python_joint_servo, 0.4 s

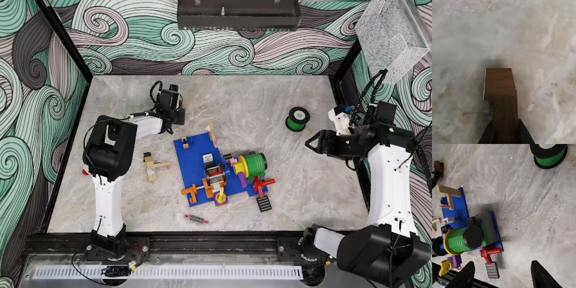R joints -19 73 69 -69 -32 -9, 269 -307 221, 42 41 -81, 0 -89 -45, 58. L joints -17 127 78 0 -7 -7, 528 157 25, 68 -8 -73, -14 -99 -2, 22. Camera -90 0 890, 48 -1 -88, 0 -100 1
right.servo_j([-0.338, 1.275, 1.206, -1.203, -0.551, -0.150])
right.gripper.move(0.058)
left.servo_j([-0.294, 2.209, 1.366, 0.007, -0.129, -0.119])
left.gripper.move(0.022)

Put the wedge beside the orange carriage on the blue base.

left.servo_j([-0.319, 2.121, 1.433, -0.323, -0.158, -0.017])
left.gripper.move(0.000)
